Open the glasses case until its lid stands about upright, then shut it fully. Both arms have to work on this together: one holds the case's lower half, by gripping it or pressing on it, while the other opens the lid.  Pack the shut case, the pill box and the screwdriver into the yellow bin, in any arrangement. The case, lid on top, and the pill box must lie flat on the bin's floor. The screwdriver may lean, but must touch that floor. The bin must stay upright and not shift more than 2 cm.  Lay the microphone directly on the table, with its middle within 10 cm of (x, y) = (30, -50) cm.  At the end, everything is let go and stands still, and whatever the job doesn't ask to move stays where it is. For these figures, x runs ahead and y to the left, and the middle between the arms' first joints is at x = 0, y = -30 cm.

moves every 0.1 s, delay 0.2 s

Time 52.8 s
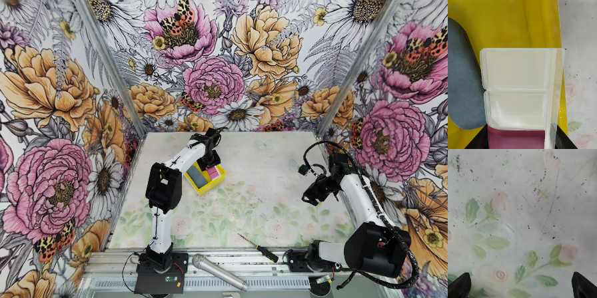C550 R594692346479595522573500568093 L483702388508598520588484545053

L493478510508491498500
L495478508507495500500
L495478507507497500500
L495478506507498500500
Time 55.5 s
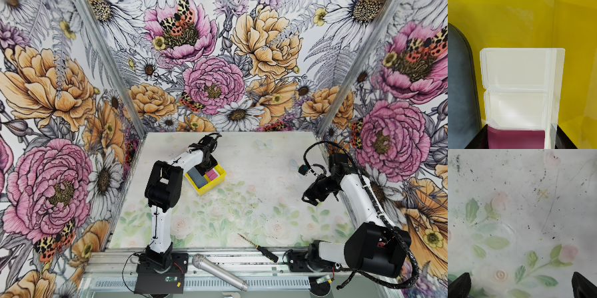C550 R594692346479595522573500568093 L480715393506596528578477559053

L501517496
L501517495
L500517494498501501514
L500516494498501501508
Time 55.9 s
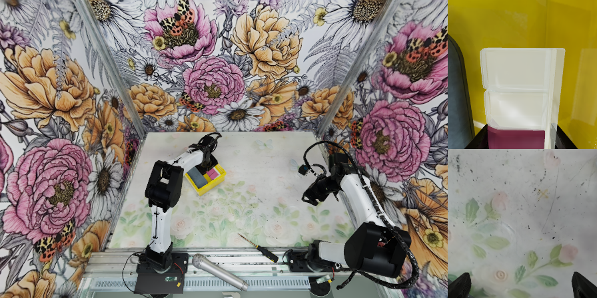C550 R594692346479595522573500568093 L480715394507595531577475558053

L501514495
L501509497
L501504499
hold
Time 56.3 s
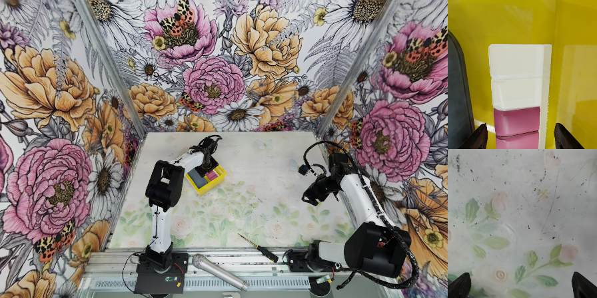C550 R594692346479595522573500568093 L480718393507595529578476558061

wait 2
L499494499
L499488499
L498471498
L497453498
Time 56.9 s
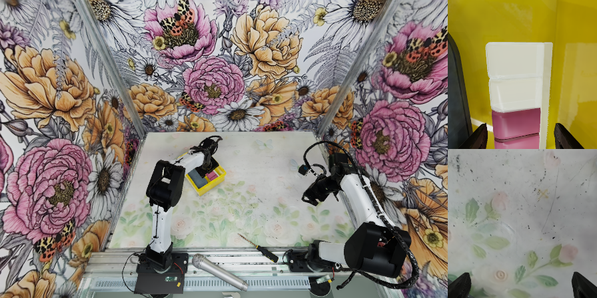C550 R594692346479595522573500568093 L480719393507595529578477558061

L500435495500503500500
L502424490501507500500
L509430475499517501500
L517443461497527501500
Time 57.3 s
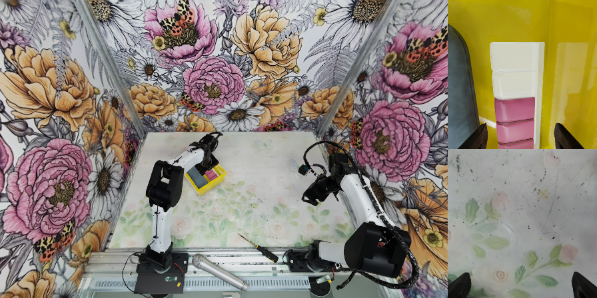C550 R594692346479595522573500568093 L480711393506596527579479558061

L526464446495538502500
L533478439494546501500
L535485436495550500515
L536487436495552499515
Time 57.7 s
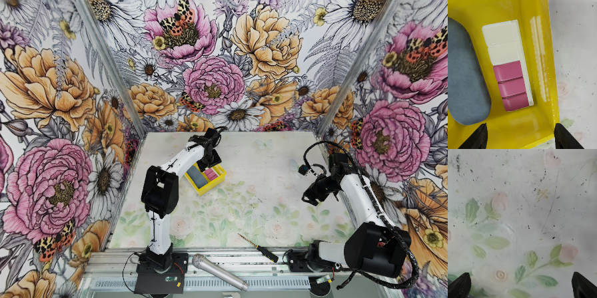C550 R594692346479595522573500568093 L486698384510597524591482537061

L536487438497552496521
L537486439499553494513
L537486438500553492511
L537485439501553491505
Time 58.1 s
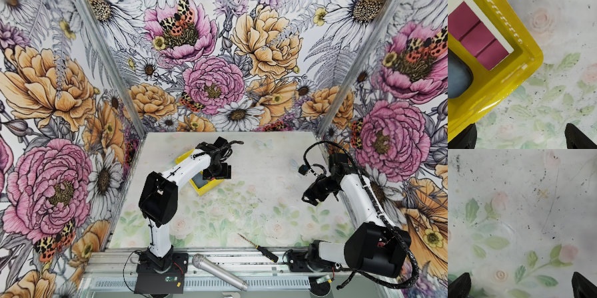C550 R594692346479595522573500568093 L497698366517598511598484490084

L538485439502552489500
L537485440503552487500
L538487440504551485500
L540489442505551482500
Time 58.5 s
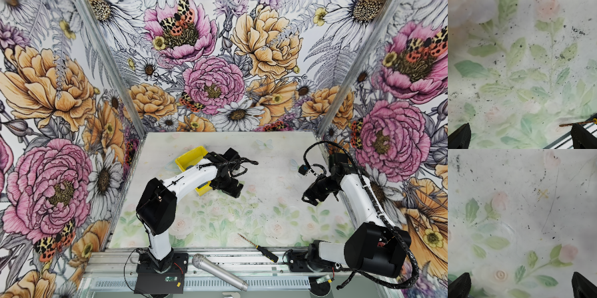C550 R594692346479595522573500568093 L507698350523597501583481448092

L541495443506550480500
L542500443507550478500
L543505444508549476500
L545507445509549474500
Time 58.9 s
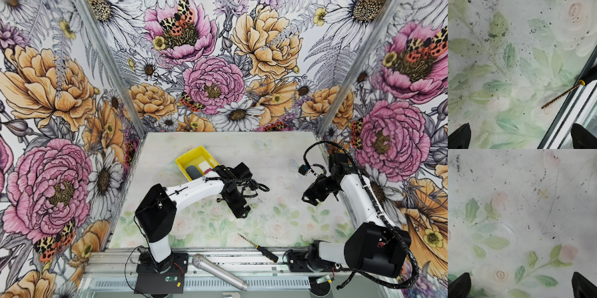C550 R594692346479595522573500568093 L519700329530594487540475412092

L548506446510548471500
L549507447510547469500
L547507451509543470500
L544508456508539471500
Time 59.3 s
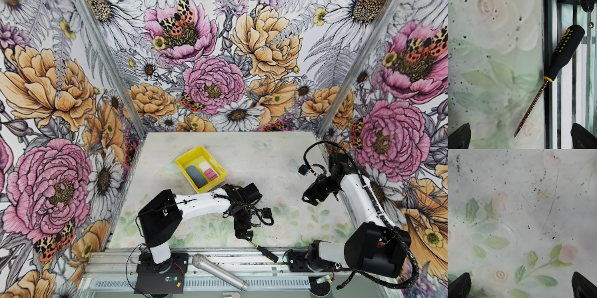C550 R594692346479595522573500568093 L529708310537590477490479403092

L536504468506530476500
L529499476504523480500
L521492487502514485500
L515490492500509489500
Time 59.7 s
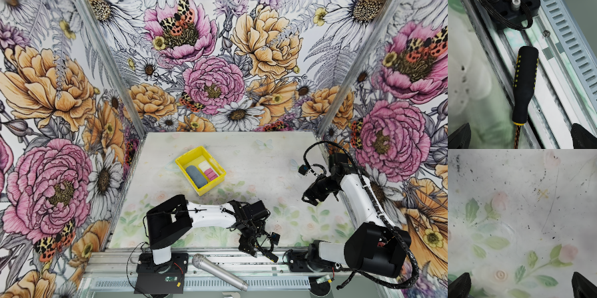C550 R594692346479595522573500568093 L538714298545584470454493412092

L509491493498506492500
L506492493497505494500
L505493493496504495500
L505492493496504495500
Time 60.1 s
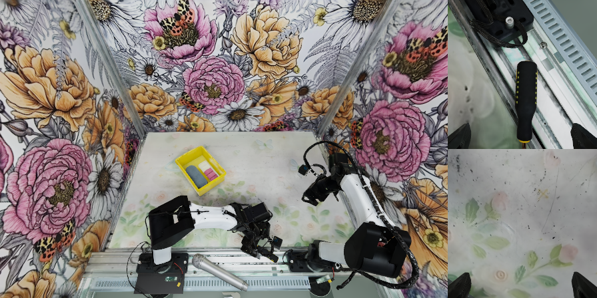C550 R594692346479595522573500568093 L542714297549582470447500415092

L504493494497503496500
L503495496498502498500
L501497498
L501498499
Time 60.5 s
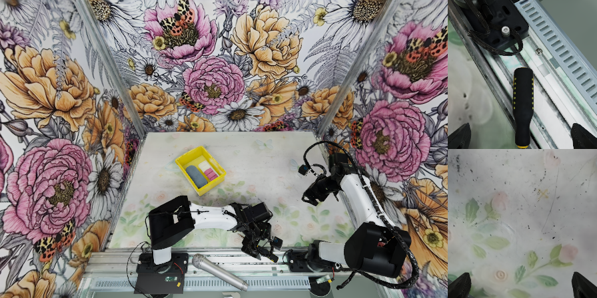C550 R594692346479595522573500568093 L543713295550580467445499416092

L501498500
L501498501
hold
hold
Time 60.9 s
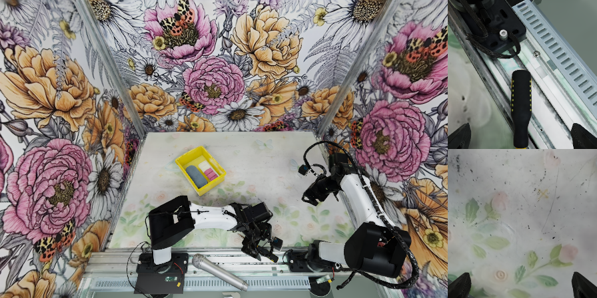C550 R594692346479595522573500568093 L543712295550579465444499417092

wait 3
L505502498500500500494
L508506495500500500494
L516517489500500500488
L523526486500500500488
L521531490501499500488
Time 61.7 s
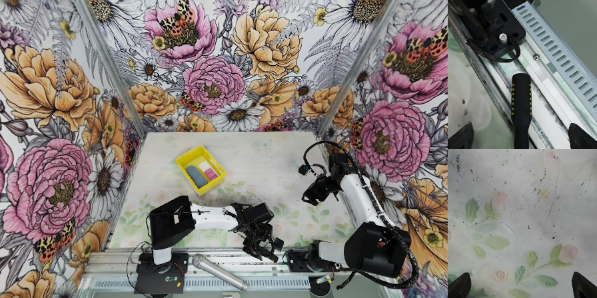C550 R594692346479595522573500568093 L544713293550579464443499418085

L517529497501497499488
L512519504502496497488
L508513506502496497488
L504509506502496498488
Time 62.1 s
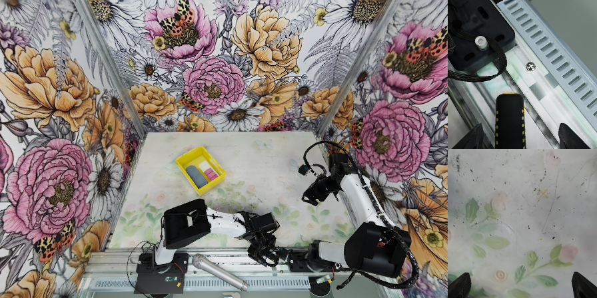C550 R594692346479595522573500568093 L548722288548579462441496419067

L500509505502497500492
L497510504502497502500
L496511504502497502500
L496510504502497502494
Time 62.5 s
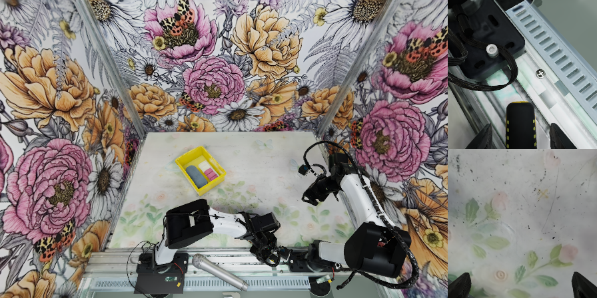C550 R594692346479595522573500568093 L551722289551577462442499419053

L496509503501497502494
L497508503501498502488
L498505502501498501488
L499503502501499501488
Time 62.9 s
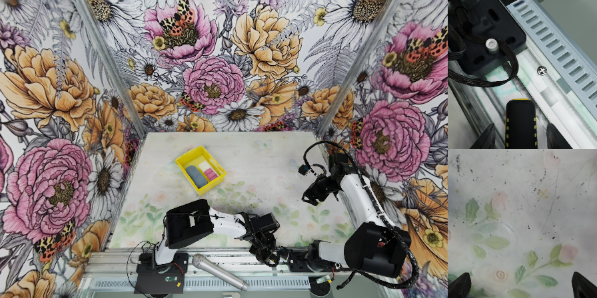C550 R594692346479595522573500568093 L550723289551578464443499418045

L499503502501499501488
L499497501500499501488
L499492501500499501488
L496476505500497502488
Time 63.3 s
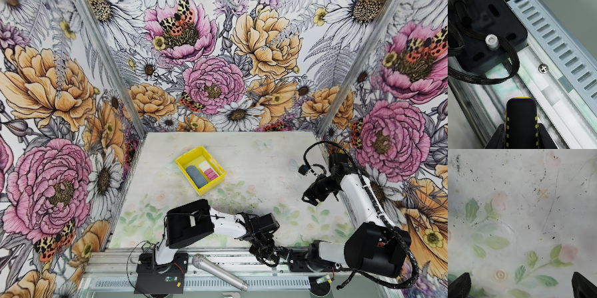C550 R594692346479595522573500568093 L550724290551579464443499418029

L493460509499495504494
L484439522497487508494
L480420534496481509494
L469417551494471513504
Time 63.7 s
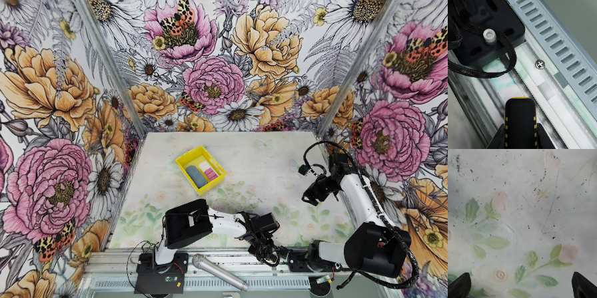C550 R594692346479595522573500568093 L548721290547581465445495417026

L457425557492465518500
L446448558490461523500
L440465556489459525500
L439480554490458523500
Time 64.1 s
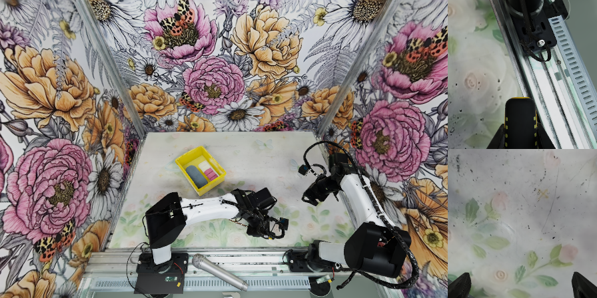C550 R594692346479595522573500568093 L545700305550583473466490406026

L440486554491457521500
L443488555493456518500
L446486557495455516500
L449487558497455514500
